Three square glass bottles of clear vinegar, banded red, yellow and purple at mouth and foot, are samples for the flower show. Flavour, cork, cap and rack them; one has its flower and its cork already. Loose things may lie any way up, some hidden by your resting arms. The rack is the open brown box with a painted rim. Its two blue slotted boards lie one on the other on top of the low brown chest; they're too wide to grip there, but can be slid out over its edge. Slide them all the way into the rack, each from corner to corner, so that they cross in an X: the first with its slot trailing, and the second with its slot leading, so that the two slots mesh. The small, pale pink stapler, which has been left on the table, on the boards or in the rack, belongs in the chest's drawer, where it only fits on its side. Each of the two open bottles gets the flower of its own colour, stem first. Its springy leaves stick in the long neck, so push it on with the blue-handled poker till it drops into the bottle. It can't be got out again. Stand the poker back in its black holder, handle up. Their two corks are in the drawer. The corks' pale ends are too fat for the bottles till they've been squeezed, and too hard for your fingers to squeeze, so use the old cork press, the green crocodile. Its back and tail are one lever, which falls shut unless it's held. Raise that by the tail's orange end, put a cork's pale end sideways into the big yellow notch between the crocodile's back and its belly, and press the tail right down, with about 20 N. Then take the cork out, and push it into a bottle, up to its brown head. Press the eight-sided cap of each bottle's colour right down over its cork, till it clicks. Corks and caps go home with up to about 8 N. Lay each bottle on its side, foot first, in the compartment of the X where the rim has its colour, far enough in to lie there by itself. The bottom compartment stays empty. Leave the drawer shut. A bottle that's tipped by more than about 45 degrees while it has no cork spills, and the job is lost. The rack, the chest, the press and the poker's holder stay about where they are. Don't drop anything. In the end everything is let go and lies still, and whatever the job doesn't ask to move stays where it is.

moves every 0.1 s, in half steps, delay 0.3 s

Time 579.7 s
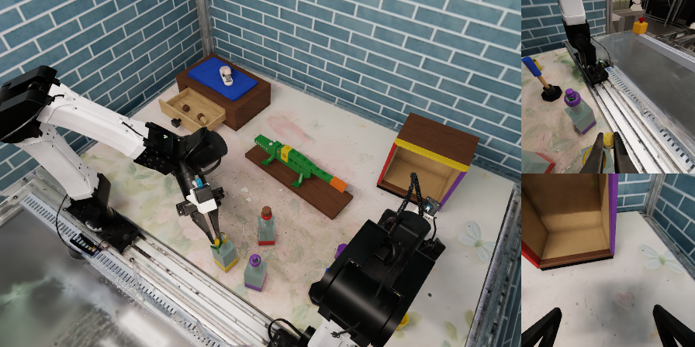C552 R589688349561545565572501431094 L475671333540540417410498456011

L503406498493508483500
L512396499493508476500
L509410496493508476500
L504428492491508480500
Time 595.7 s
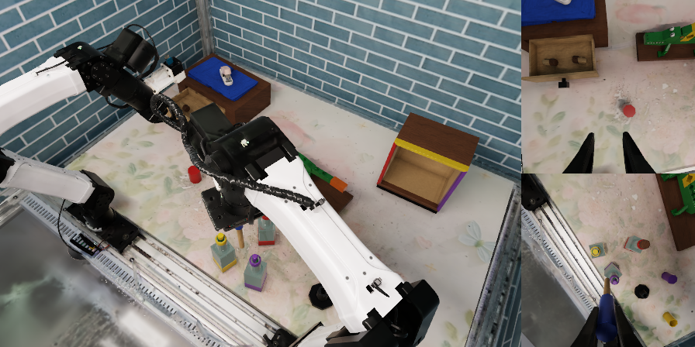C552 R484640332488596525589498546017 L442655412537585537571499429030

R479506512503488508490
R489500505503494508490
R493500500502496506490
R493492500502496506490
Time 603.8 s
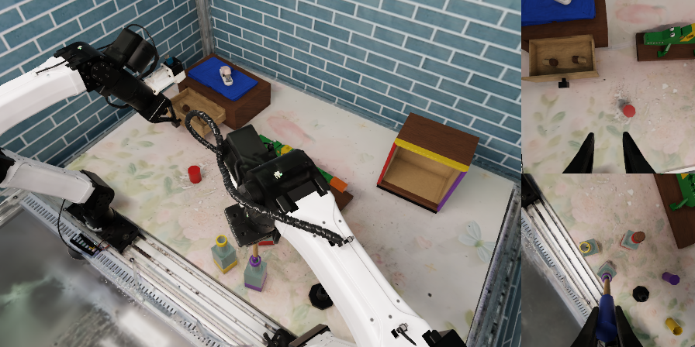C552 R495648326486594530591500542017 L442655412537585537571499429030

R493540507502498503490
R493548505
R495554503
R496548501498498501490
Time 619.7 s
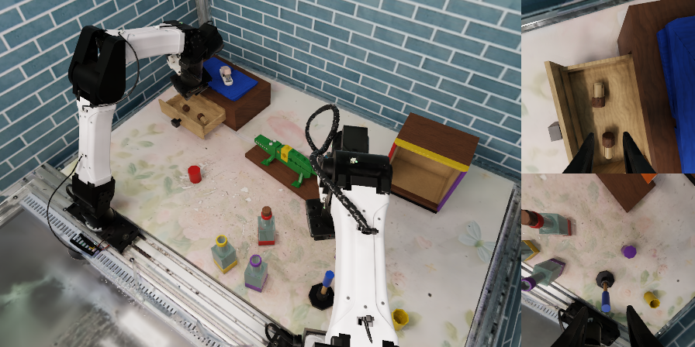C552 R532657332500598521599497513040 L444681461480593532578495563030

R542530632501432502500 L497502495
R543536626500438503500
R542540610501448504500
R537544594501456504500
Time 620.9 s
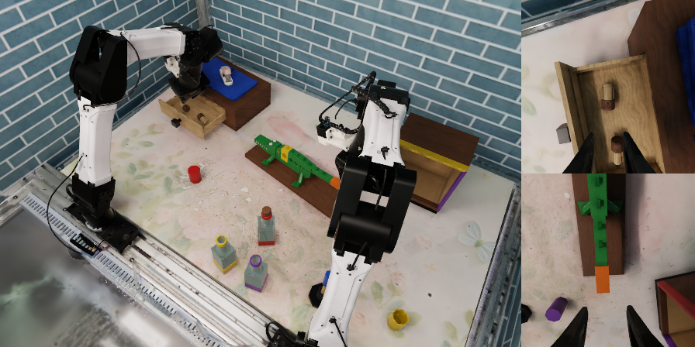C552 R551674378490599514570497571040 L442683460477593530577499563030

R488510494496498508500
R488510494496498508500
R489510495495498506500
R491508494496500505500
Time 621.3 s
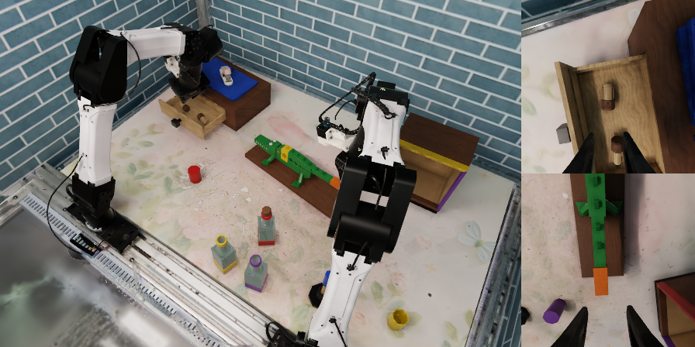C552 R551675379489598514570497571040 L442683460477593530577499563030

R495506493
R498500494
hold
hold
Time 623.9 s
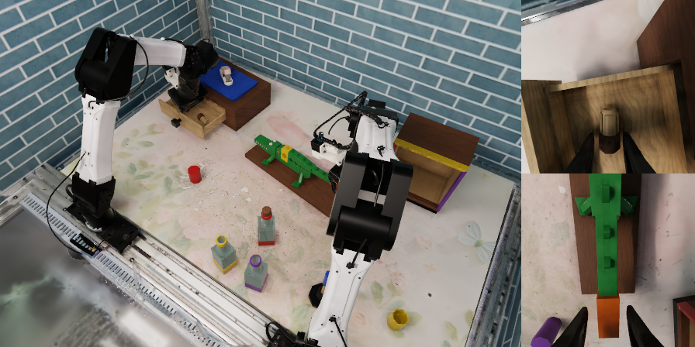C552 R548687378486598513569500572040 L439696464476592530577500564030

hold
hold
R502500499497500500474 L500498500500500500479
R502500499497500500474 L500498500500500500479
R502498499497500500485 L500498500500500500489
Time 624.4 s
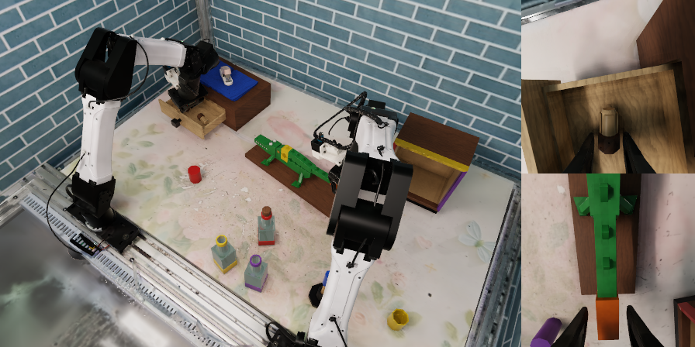C552 R548687378486598513569500572040 L439696464476593529577500564030

L500498500500500500491
L500498500500500500491
L500498500500500500491
R493478490495500503506 L498490494498500501490
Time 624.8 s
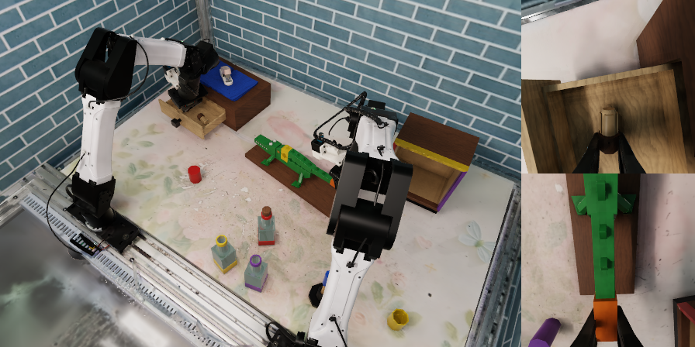C552 R548688379487598513569500572018 L439696464476593529577500564019

R486460483492500506500 L494480487494500502490
R477430492498500511500 L497460490494502502490
R467406499504502519500 L505438494496506498490
R458390510513502525500 L530416491501524484490
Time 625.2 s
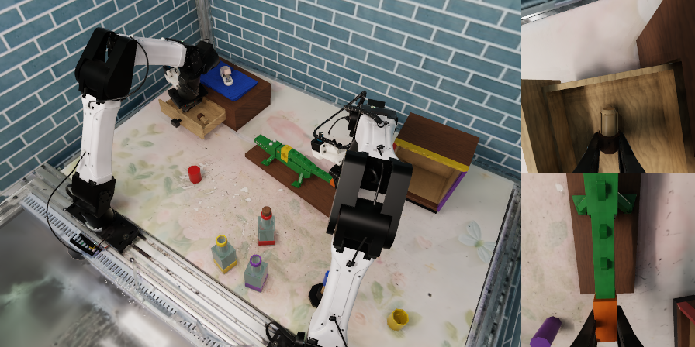C552 R548687379487599511569501572018 L439696464476593529577500564019

R451384520520502532500 L552404480506540471490
R448388530526502536500 L578398444510554459490
R443390538528502536500 L595398416512562452490
R452408536526500530500 L617420392513568449490
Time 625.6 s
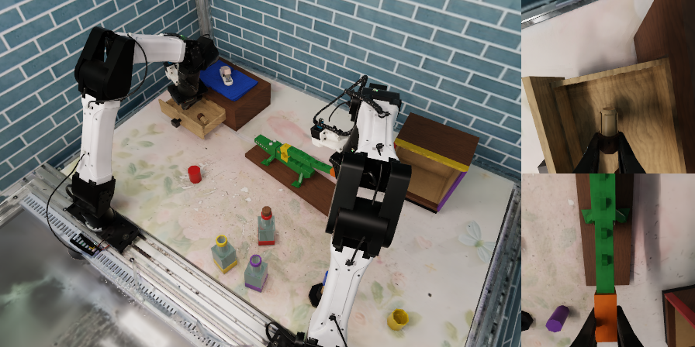C552 R547676380486598512569501572018 L440692463479594527580501560019

R462428532523500523500 L630438386512568447490
R472452523518500519500 L631456384512566447490
R477462519514500517500 L631462387512562447490
R477464516514500517500 L635464389515562445490
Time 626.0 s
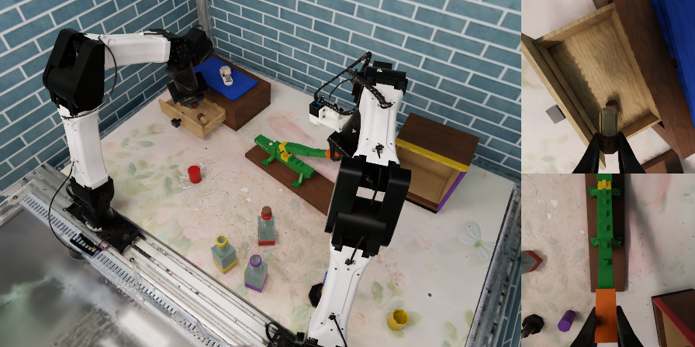C552 R542664385477595521569501572018 L451681448506595530592483535019

R477464516514500517500 L639462391517562444490
R479466515516500516500 L643464391517564441490
R479466515516500516500 L647464393518564438490
R480468514515500514500 L647466393516566437490
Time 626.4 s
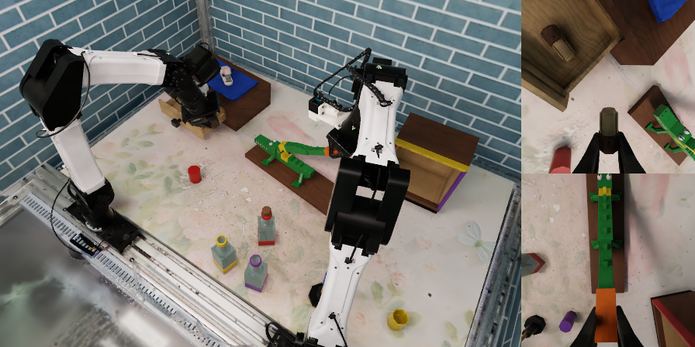C552 R542663385477595521569501572018 L467681427533592523593464506019

R480468514515500514500 L645468394515566435490
R480470514514500512500 L636474405514566436490
R482472513513500511500 L625490416511564443490
R485478510510500507500 L599500449508554455490
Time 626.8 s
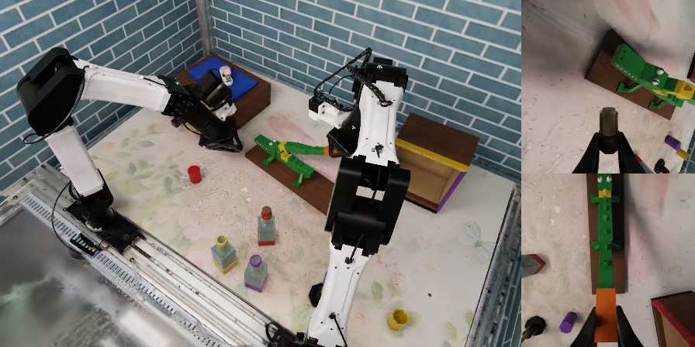C552 R541662386476594522570501572018 L485684408556582509581447477019

R491486504506500505500 L579500476507546461490
R496494501 L563486506506528471490
L559470524507516478490
R501502494 L560452536508506477490
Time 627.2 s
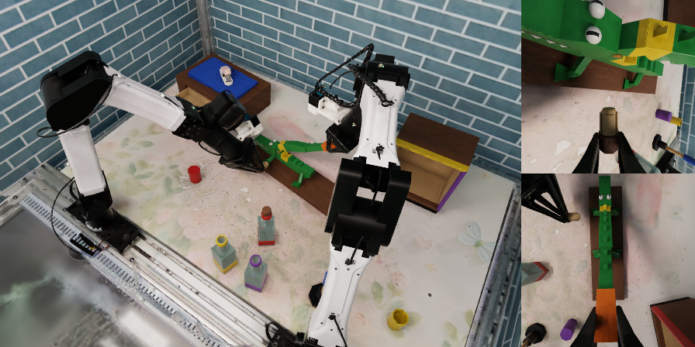C552 R540659387471592527570501572018 L498691396569572490562434458019

R503504493 L557446535510504476490
R503504493 L539458521507504483490
R503504493 L531464512506504484490
R503504493 L527464510506504484490
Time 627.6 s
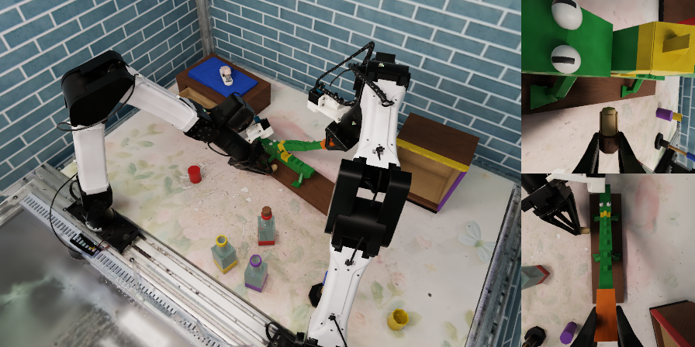C552 R539658388470591529569500572018 L504693398571569486557432454019

R503504493 L526464509506504484490
R503504493 L526462509506504484490
R504504495 L526462509506504484490
R504504495 L524466510507504485490
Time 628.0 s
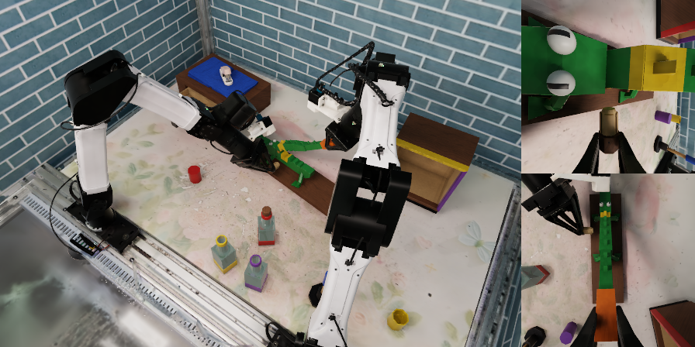C552 R539658388470591529569500572018 L505693399571569486557432454019

R501504494 L519472509506504488490
R501504494 L511482505504502492490
R502504496 L504490502
R502504496 L500496500
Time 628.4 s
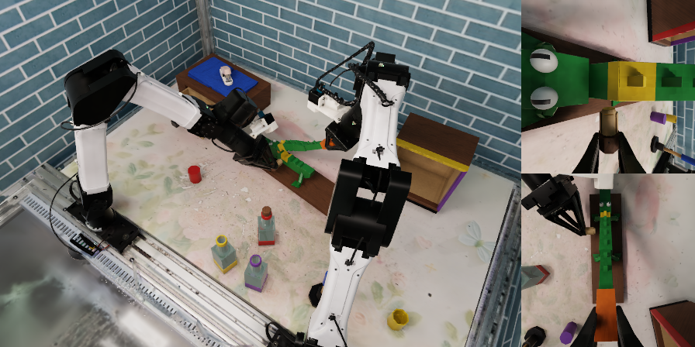C552 R539658388470591529569500572018 L508690400575565486552430452019

R502504496
R502504496
R502504496
R502504496 L498496504502498499490
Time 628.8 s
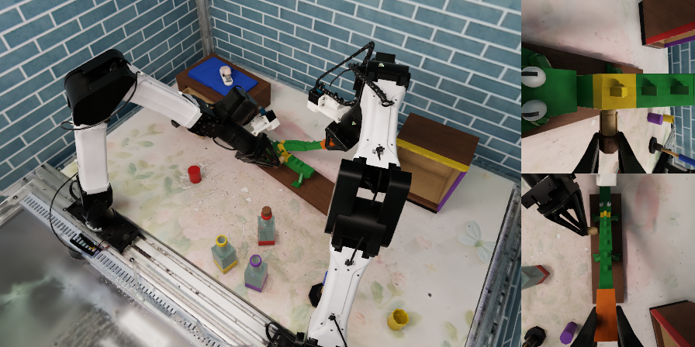C552 R539658388470591529569500572018 L508689400576564486551429451019

R503502498 L499494508502496499490
R503502498 L499494513
R503502498 L500494514502494499490
R503502498 L501494512
R503502498 L502494506
R503502498 L502494506
R503502498 L502496506
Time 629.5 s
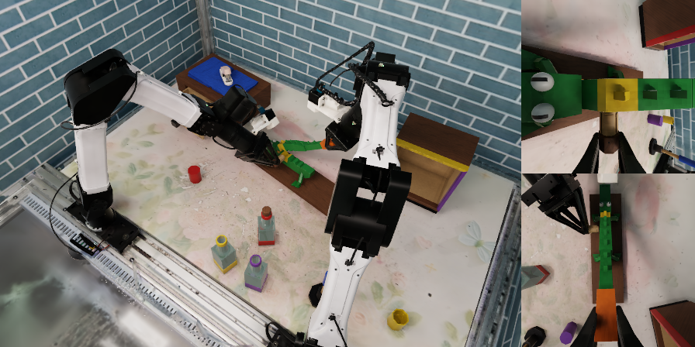C552 R539658388470591529569500572018 L508688401576563487551429451019

R503502498 L501496504
R503502498 L501496504
L500496503
L501494502
L500496500
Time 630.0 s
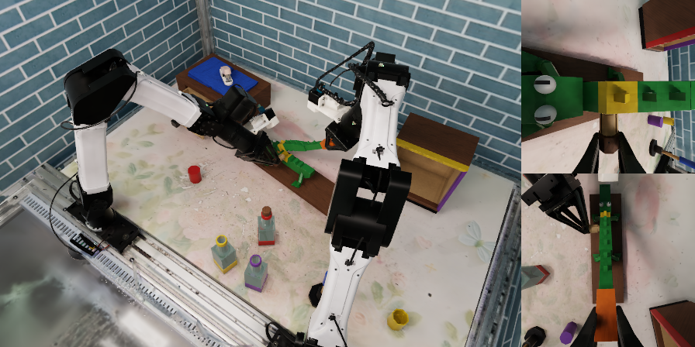C552 R539658388470591529569500572018 L508688402576564488551429452019

L500496500
L502496499
L500496500
L502496499
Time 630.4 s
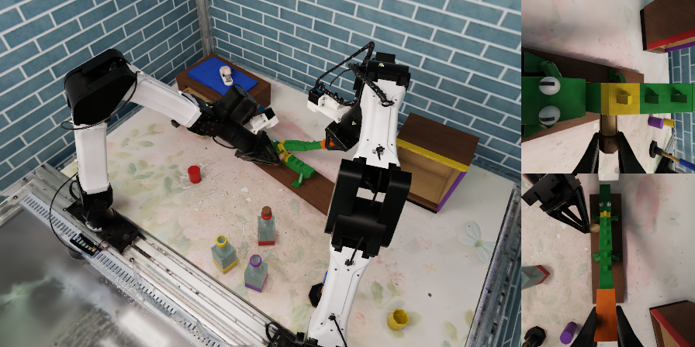C552 R539658388470591529569500572018 L508688402576564489552429452019

L502496499
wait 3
L506500505
L511502512
L518500519
L518508522
L517512520
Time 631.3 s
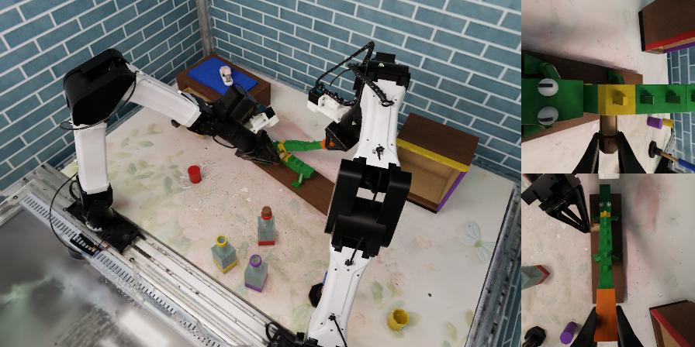C552 R539658388470591529569500572018 L509687403577563489551429452019

L516510518
L509510513
L507510510
L507510510
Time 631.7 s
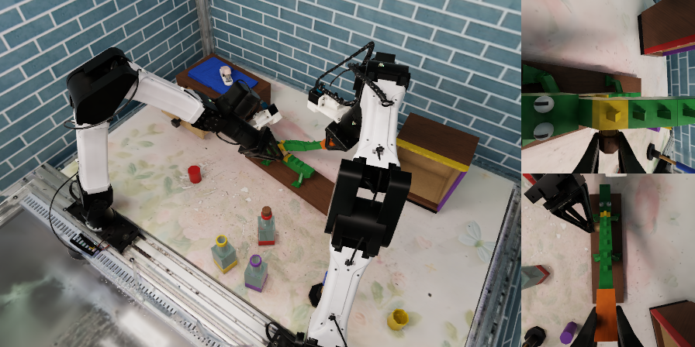C552 R539658388470591529570500572018 L511686404576564489552429453019

L507510510
L506510508
L502510503
L500508500
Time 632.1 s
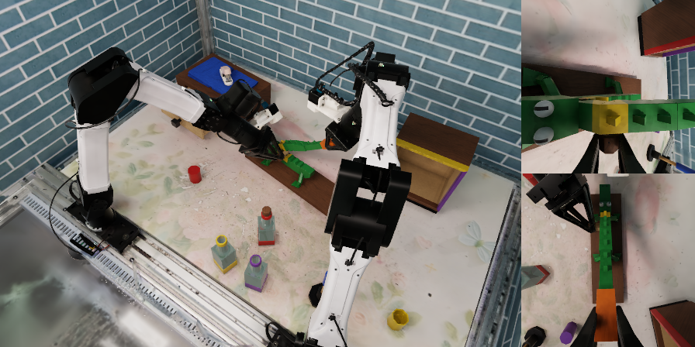C552 R539658388470591529570500572018 L511686405576564489552429453019

L499508498
L497508495
L498508494
L497506492
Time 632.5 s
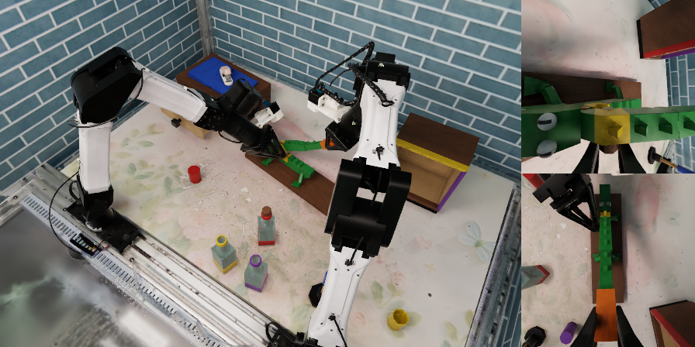C552 R539658388470591529570500572018 L512687406577563490551429452019

L497506495
L497506495
L497506495
L497506495
L497504495
L497504495
R517518493496500491490 L496510498
R537536486494500482490 L496514498
R551566476487500475490 L494514499
R562596466480500468490 L496512498
R563616460472500464490 L496508498
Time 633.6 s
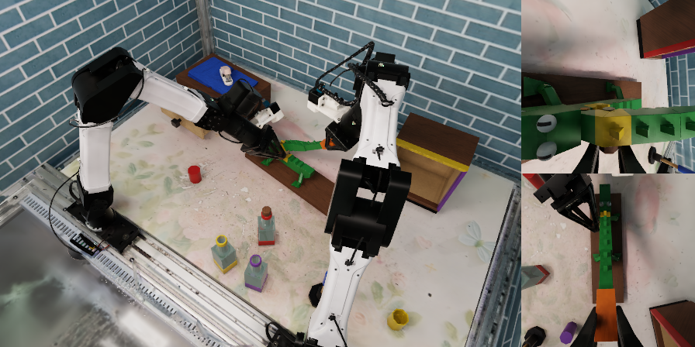C552 R539658388470591529569500572018 L512687406577563489551429452019

R560630460467500464490 L496506498
R551630458464500469490 L496506498
R544624454461500476490 L498506497
R541636444456500480490 L496506498
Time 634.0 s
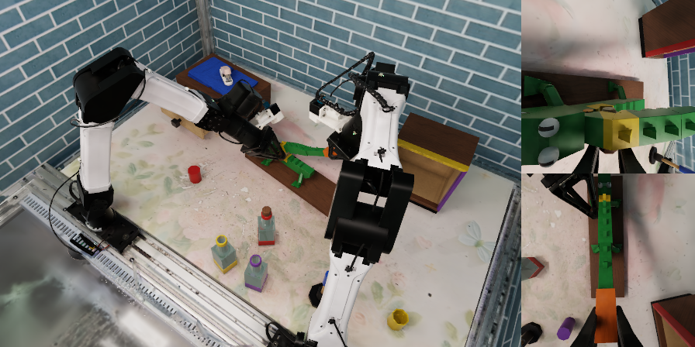C552 R542664384475593526569499572018 L512688406577563489551429452019

R539656431447500481490 L496506498
R535672418440500484490 L497506500
R528678409435500488490
R525678404434500490490
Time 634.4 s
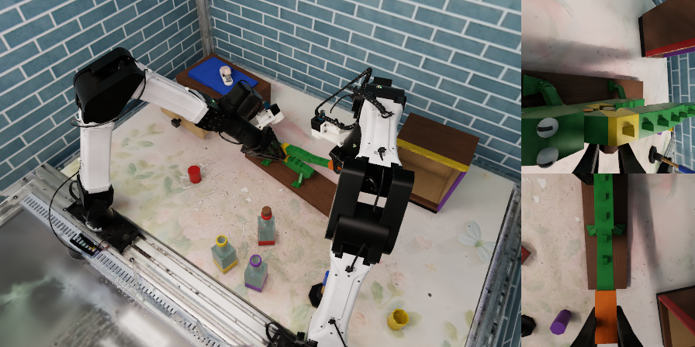C552 R546675380484597517570499572018 L512688406577563488551429452019

R522686401431500490490
R511682401435498495490
R500676404440498499490 L496498501
R496682397437498501490 L496500501
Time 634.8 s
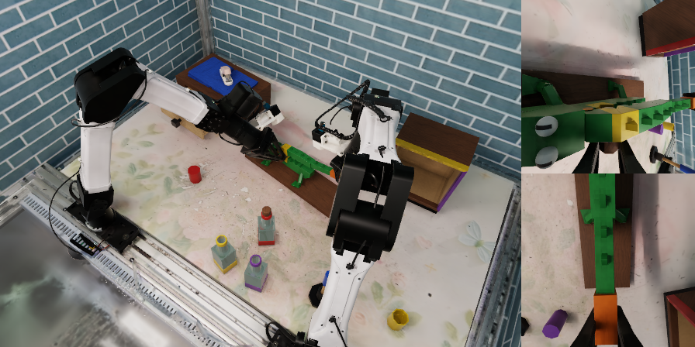C552 R548681379485598513570501572018 L512689406577563488551429452019

R491688391435498502490
R489680392435498502490
R492668393435498502490
R492658393435498502490
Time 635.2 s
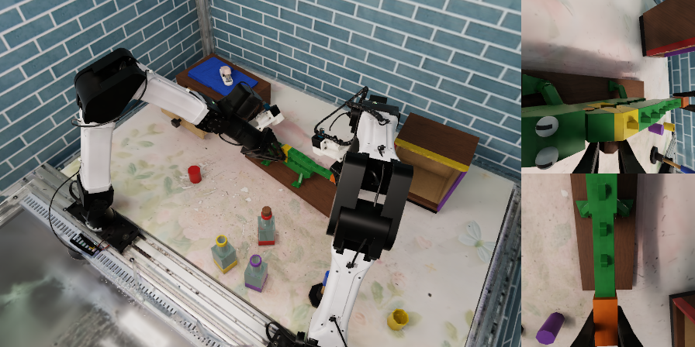C552 R548685379486598513570500572018 L512689406577563489551429452019

R491654394436498504490
R491652394436498504490
R491652394436498504490
R490638407443498503490
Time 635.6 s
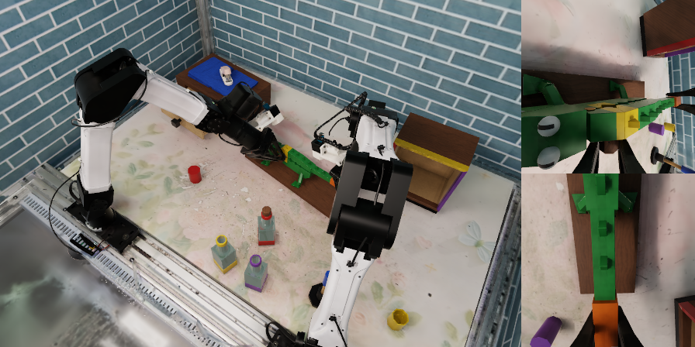C552 R549688378487598511569501572018 L512689406577563489551429452019

R489626419452498505490
R491594443466500504490
R493564466481500504490
R494542482490500503490
R494524495495500503490
R494518499498498504490
R495512503502498503490
R495514503
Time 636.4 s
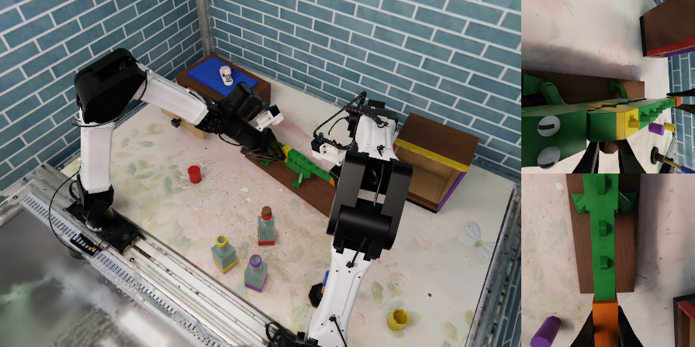C552 R549687378488599512570500572018 L512689406577563489551429452019

R493514505
R493516505
R493516505
R493516505
R493516505
R495514503
R495516503
R495514503
R497514502
R497514502
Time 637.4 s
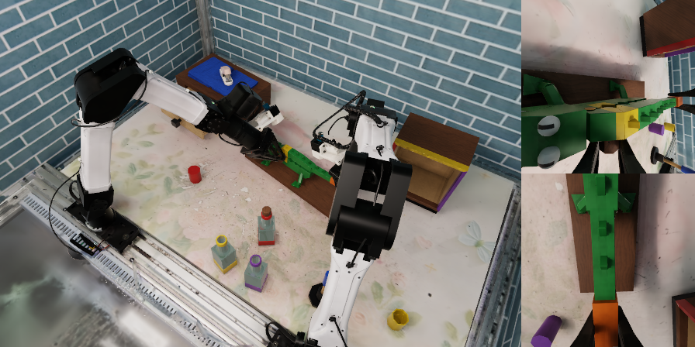C552 R549687378488599512570499572018 L512689406577563489551429452019

R495514503
R495514503
R497514502
R497514502
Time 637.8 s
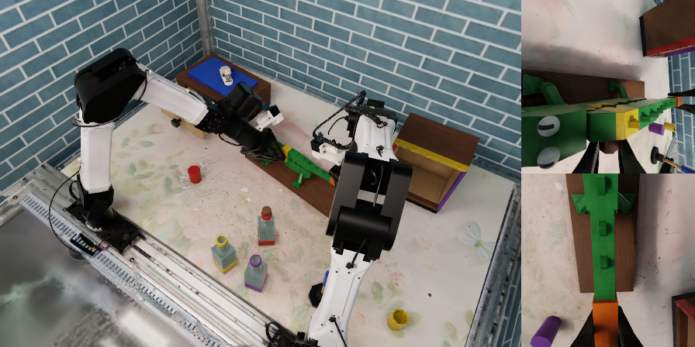C552 R549687378488599513570499572018 L512689406577563489551429451019

R497514502
R489496495495498506507
R484480487491500509500
R472444495496500515500
R462412502500500520500
R453386516508500529500 L502500503
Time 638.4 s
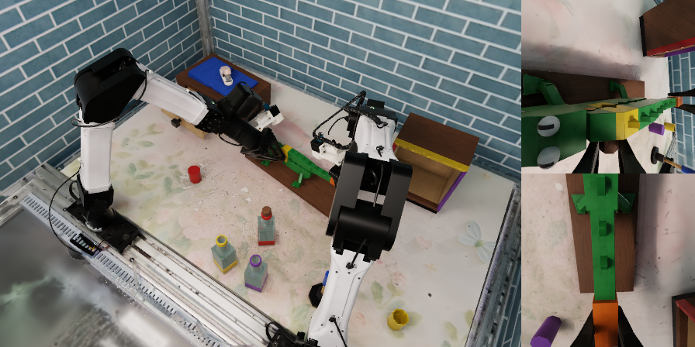C552 R548687378488599513570499572018 L512689406577563489551429451019

R446378528517500534500 L509500509
R446388534522500534500 L510496507
R445398539523500533500 L512490506
R453418541521498527500 L503488493504500495490
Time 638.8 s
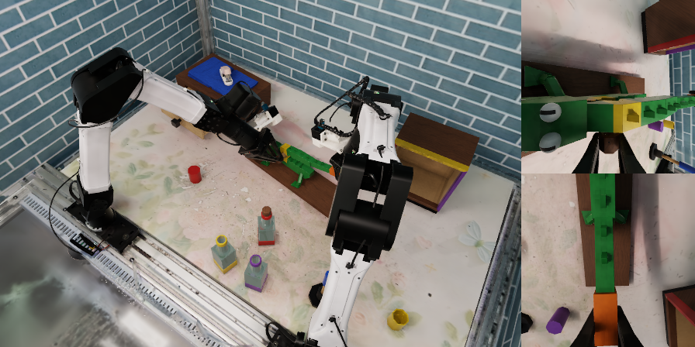C552 R547676380484598515570500572018 L511689405576564487552429452019

R463432538519498520500 L492488481505498494490
R472454530516498516500 L472494464507502495490
R476464525515498514500 L460500455509504499490
R477466523515498514500 L455506451526522506490
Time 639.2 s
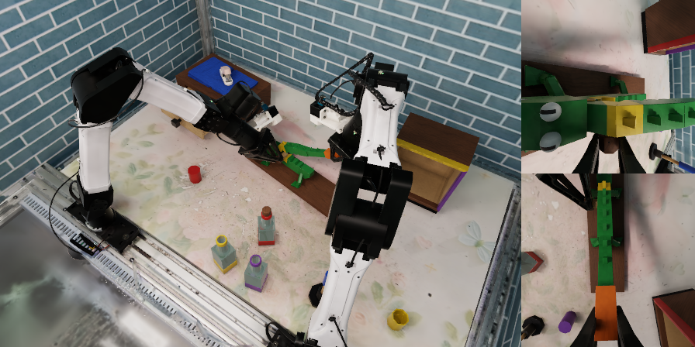C552 R542663384476594523570500572018 L509688404576564488552429453019

R479466525515498514500 L458500454545540508490
R479466525515498514500 L448490451565556512490
R479466525515498514500 L434490442579564518490
R481470521514500512500 L430486432588570523490
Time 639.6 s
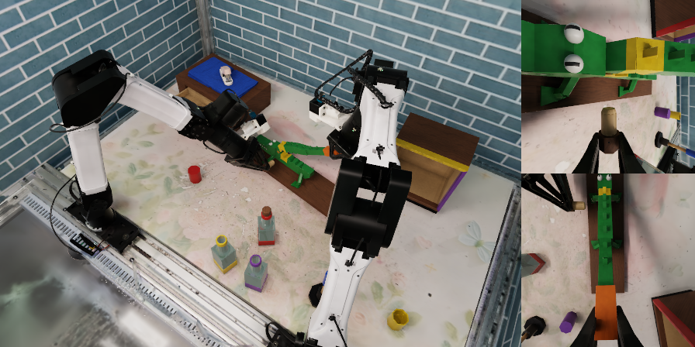C552 R542663385476594523570501572018 L501690398572568487554433449019

R484480516510498510500 L431482431592572525490
R488488511506498508500 L440478437594572529490
R491490509505498507500 L443480440595570530490
R495496506 L449478443596570532490
